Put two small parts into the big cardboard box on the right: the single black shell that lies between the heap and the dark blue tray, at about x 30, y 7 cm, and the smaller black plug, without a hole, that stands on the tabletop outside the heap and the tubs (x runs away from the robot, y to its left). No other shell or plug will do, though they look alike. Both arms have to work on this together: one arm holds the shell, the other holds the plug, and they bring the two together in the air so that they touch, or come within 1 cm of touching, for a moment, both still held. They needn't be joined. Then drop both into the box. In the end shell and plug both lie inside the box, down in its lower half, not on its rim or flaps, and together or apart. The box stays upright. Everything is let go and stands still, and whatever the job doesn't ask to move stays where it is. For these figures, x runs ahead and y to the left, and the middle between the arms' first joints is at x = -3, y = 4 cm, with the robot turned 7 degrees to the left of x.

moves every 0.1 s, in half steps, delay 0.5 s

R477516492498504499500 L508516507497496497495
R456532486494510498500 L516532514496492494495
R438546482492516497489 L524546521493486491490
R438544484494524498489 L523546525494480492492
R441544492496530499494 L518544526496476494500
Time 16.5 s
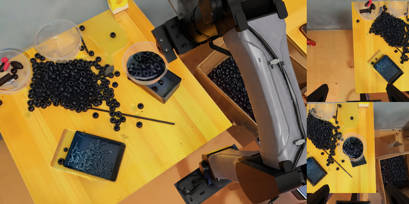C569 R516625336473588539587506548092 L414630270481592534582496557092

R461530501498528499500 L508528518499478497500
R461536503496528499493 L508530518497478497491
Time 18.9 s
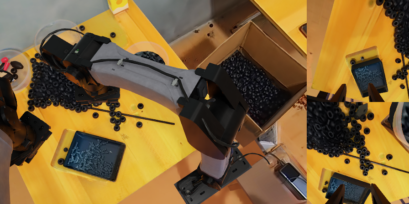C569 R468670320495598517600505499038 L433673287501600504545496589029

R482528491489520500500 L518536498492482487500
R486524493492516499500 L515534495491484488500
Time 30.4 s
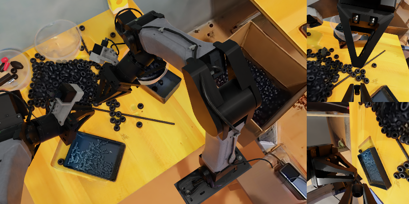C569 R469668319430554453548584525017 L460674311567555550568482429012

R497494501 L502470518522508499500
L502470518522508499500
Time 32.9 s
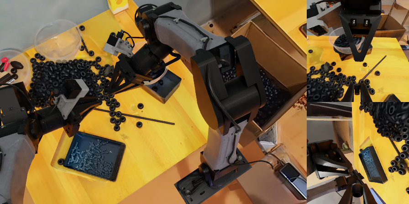C569 R479666324425550456545587521017 L464670315571549551562492422012

R575508493500506483500 L542488543502484505500
R579506488500506481500 L545492546502482505500
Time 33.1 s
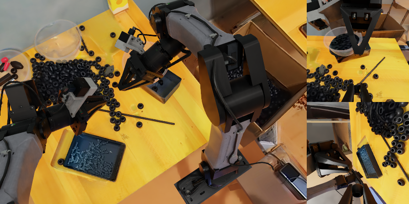C569 R484666326425551458546586520017 L468671316571550550561491422012

R593506491500510481500 L558494551502482507500
R577504487502508484500 L548496545502484505500
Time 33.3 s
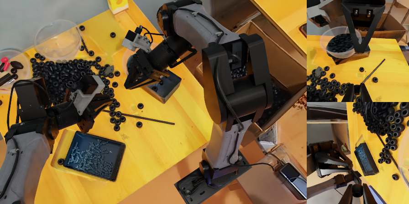C569 R489666328424552460549585519017 L473672318570552548561490422012

R574504484502506484500 L543494552502482505500
R576504483500506481500 L542486560505480504500
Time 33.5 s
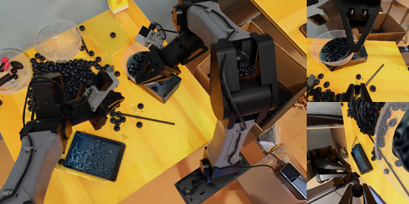C569 R497667331424555465553583517017 L480672320570553548562490422012

R588506487499510480500 L555482566507480505500
R573504486500506483500 L548478557508484503500
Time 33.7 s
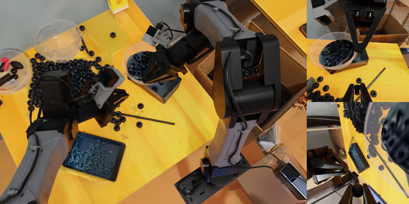C569 R503668333424557469556582514017 L485672321569554549562491422012

R570504482500506483500 L546480557508482503500
R573506486500506481500 L545480559509480503500
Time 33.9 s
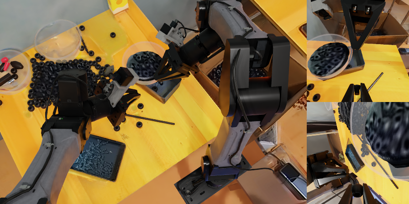C569 R509668334424559472558580512017 L490674322568556547563489423012

R586508490499512480500 L556482563509480503500
R570504489498508482500 L549480554509484503500
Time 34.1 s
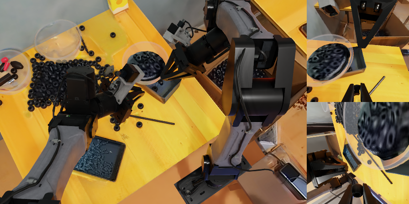C569 R515669335425562476561578509017 L495675325566558548564489424012

R570506489498506482500 L546480557509482503500
R573508492499508480500 L545480559508480503500
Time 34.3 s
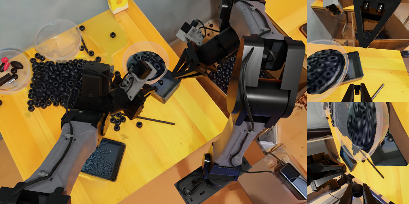C569 R521670336426564479564577507017 L500675327566558548565489425012

R586512497497512480500 L556484563508480503500
R568512493496508482500 L548484549508484501500
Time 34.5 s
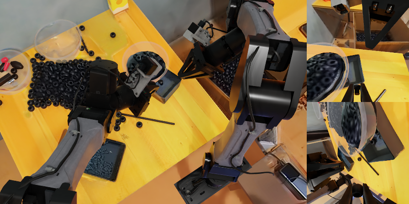C569 R527671336427566483567575504017 L504676329564560549566489426012

R568518494496508482500 L546488548506482500500
R572524494494510481500 L546488550506480502500
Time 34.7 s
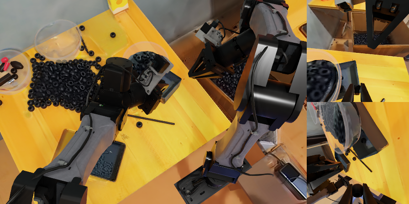C569 R531671337428568486568573502017 L508677330563560548566490426012

R589528502495514479500 L558488559506480502500
R571524502496510482500 L548488545506484502500
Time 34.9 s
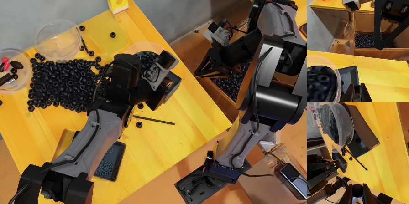C569 R539671338430571491571570499017 L514677334561561550568491427012

R573528505499510480500 L545494541504482501500
R577530504499512478500 L543500541501480503500
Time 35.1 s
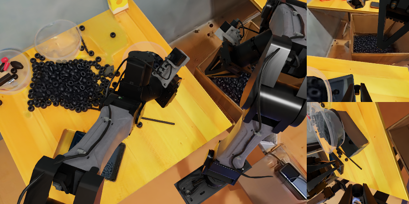C569 R543672338432573494573568497017 L517678335561562550568491428012

R592536510500518477500 L553504547501480504500
R576532508499514478500 L544500537501482503500
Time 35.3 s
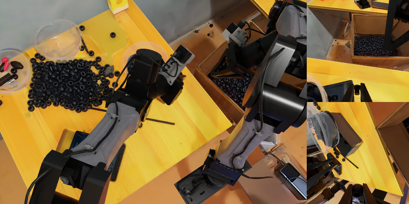C569 R548672338433574496575566492017 L521678338559562551570492429012

R576534508500516477500 L544502537501482503500
R580536509498518476500 L543506539501480504500
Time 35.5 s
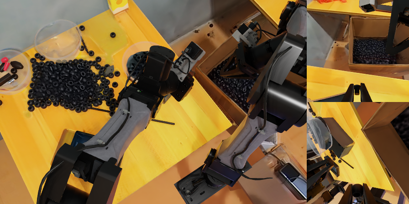C569 R555674338436577499576564488017 L528678340559562551570492429012

R594540510497524473500 L554508545501478504500
R578534509498520476500 L541506534501482504500
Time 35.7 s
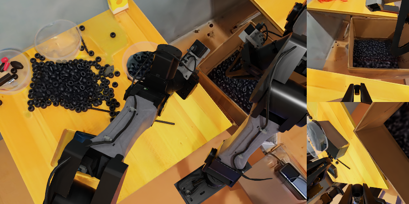C569 R561675339438579503578561484017 L532680342557563552572493431012

R576536508498520476500 L542512530499480504500
R581538510499524474500 L543514534499480504500
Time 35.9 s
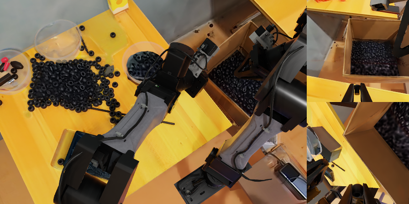C569 R566677339441581506579559482017 L536681343557564552572492431012

R588542510497526471500 L547514540501478504500
R586542509497528471500 L548518532501480504500
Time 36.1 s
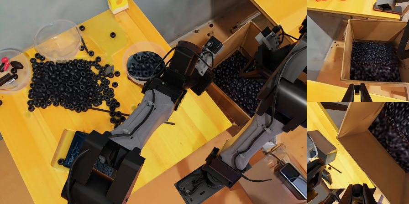C569 R572679340445583509580556477017 L541682346555565553573493432012

R575538510497526471500 L538518524499480504500
R567534509499524474500 L527514525501480504500
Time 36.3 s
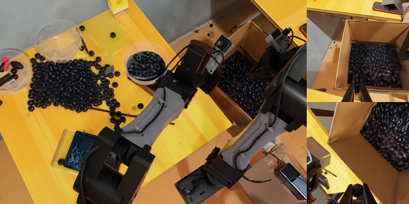C569 R576681340448585512581553473017 L545684346554566552574493433012

R556534505497520478500 L518510526501480504500
R547532500496518482500 L515506524501482503500
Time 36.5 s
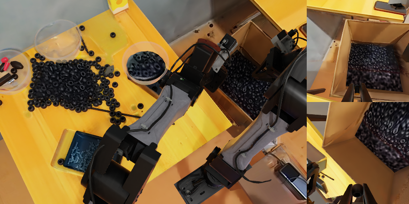C569 R582683340453587516581550468017 L550685349552567553575493435012

R533532497495514485500 L510502520504484501500
R527530495494512487500 L508502518504484501500
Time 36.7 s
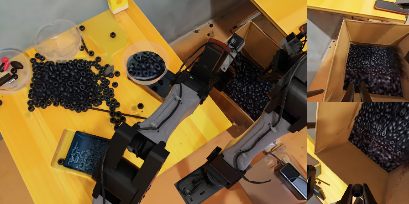C569 R586684341457588518581547464017 L554687349551568553576494435012

R525530494493512489500 L508500518504486501500
R526530492494514487500 L512500519504486501500
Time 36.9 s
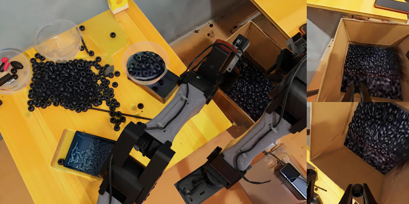C569 R591685342463590522581543460017 L557689350549569553577494437012

R528532493494514487500 L512500519504486501500
R526530492494514487500 L513502517504486501500
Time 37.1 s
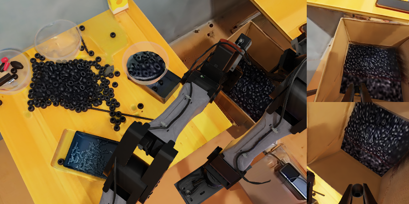C569 R592686342466591524581541458017 L558690351548569554578494438012

R525524494494510487500 L509500516504486501500
R519522494493508489500 L504496514504486501500
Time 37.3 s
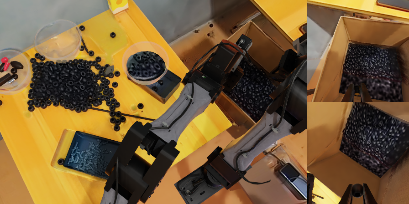C569 R593687342467591524580540457017 L558691351547570554579494439012

R515520493494506492500 L499492515504488499500
R512518491494504492500 L497490516506488500500
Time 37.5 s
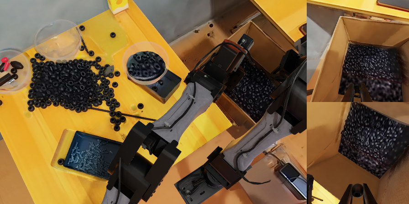C569 R595688342469592525580540454017 L560691351547570554579494439012

R512518491494504494500 L498490516507488498500
R510518491494504494500 L498488516507488498500
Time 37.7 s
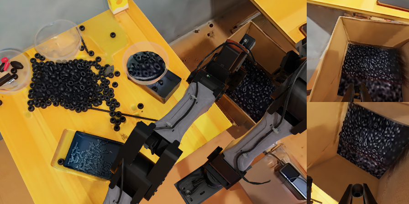C569 R596688342471592526579538452017 L561692352546571554579494439012

R509516493494504494500 L499490515507490498500
R506512496496504494500 L502490511505494498500
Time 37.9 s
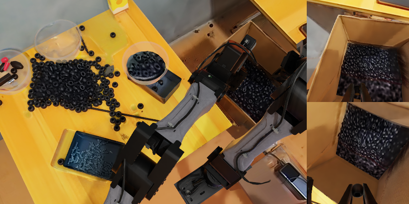C569 R596689342472592526579538452017 L561693351545571553580494440012

R505506498 L503492510505496498500
L504492508
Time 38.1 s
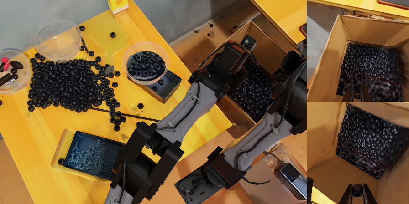C569 R596689342472593526579537452017 L561693352545571554580494440012

L504494506
L505494504
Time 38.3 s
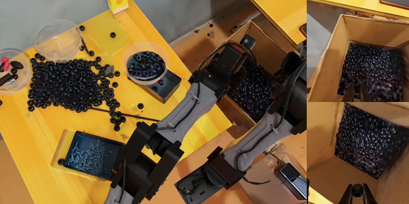C569 R597690342474593525579535450017 L560692352543571555582495443012

R497496501 L504496501
R497498501
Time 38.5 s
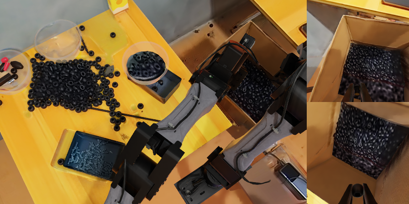C569 R597691341475594524579534449017 L560692353542571556583496444012

R497496501
R497498501
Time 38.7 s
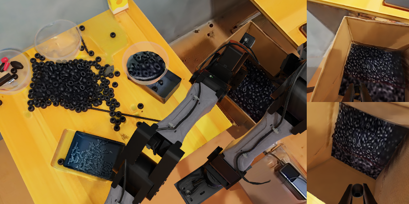C569 R598691341476594524579533449017 L560692353542570557583496444012

hold
hold
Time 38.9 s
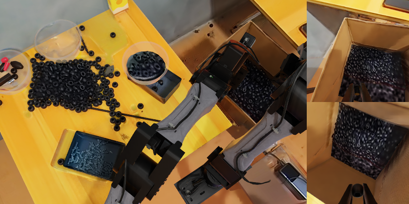C569 R598691341476594524579533449017 L561692354542570558583496444012

hold
R497498501501498503533 L501500498500502500538
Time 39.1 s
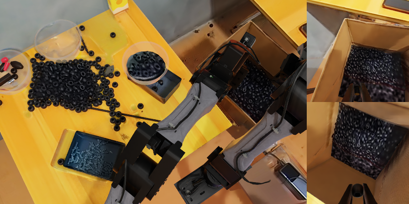C569 R598691341476594524579533449017 L561691354543569558583496444012

R497498501501498503533 L501500498500502500538
R497498501501498503519 L501500498500502500522
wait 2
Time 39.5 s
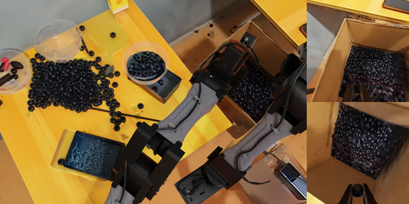C569 R598691341476594524579533449017 L561691354543569558583496444012

hold
R497466501501500503540 L494474492499500502540
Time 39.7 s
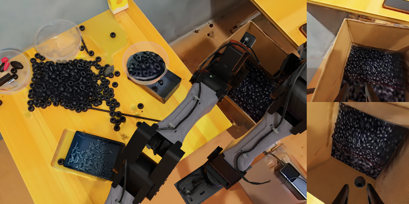C569 R598691341476594524579533449049 L561691354543569558583496444048

R497434501499500502540 L488446485499500502540
R499388502502500501524 L480404474499500502524
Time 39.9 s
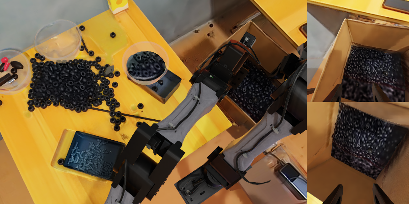C569 R598691341476594524579533449049 L561691354543569558583496444049

R496356499 L472364465
R489382494 L475366468
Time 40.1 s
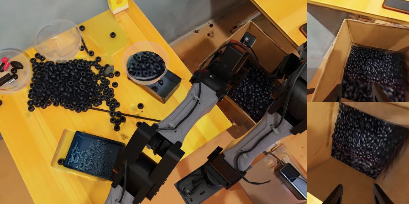C569 R598691341476594524579533449049 L561691354543569558583496444049

R483420488 L481392476
R478460484 L486442480
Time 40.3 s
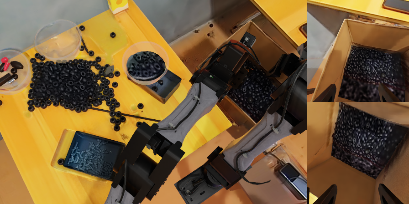C569 R598689341475594523579533448088 L561691354543569558583496444088

R483476488 L487480483494500504500
R489476494 L487488483494500504500
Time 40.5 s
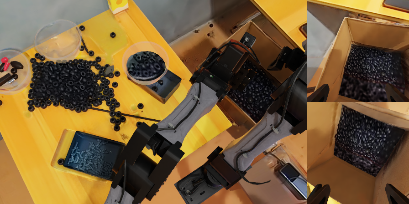C569 R600681343476594524579533449091 L560688352542571557583496444091

R492476497 L489484483
R496478501 L491480488
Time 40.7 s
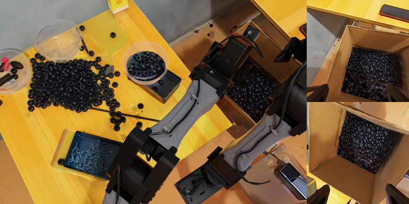C569 R600674343477594525580533449091 L559677352544568559583496444091

R497480501 L493476491
R499486502 L496476494
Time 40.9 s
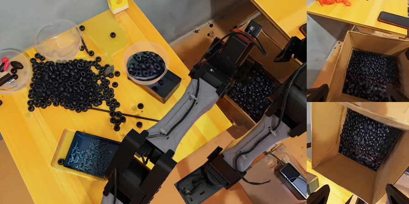C569 R599674342475594523579534448091 L559676351543568559583496444091

R501494503 L499482497
L500496500
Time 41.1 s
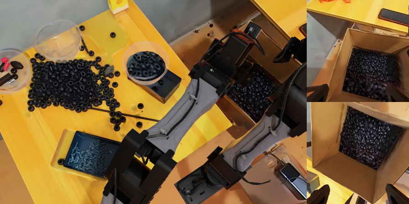C569 R598673341474594522579534448091 L558677350542570558583496444091

L500506500
L500508500
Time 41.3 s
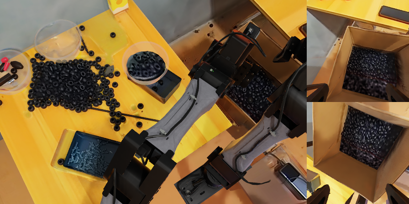C569 R598672341475594523579534449091 L558676350542571557583496444091

L502508501
L501506503
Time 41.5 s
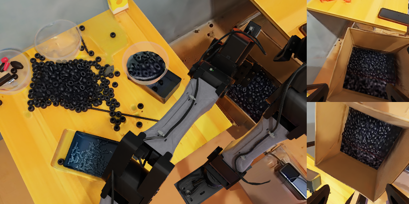C569 R597671341475594524579534449091 L557673349542569558583496444091

L501506503
L502506501
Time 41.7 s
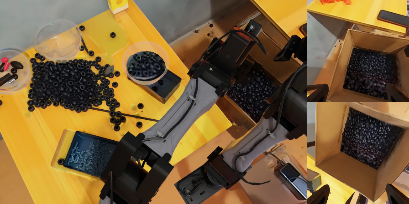C569 R597671341475594524579534449091 L557673349542569558583496444091

L501504503
L502506501
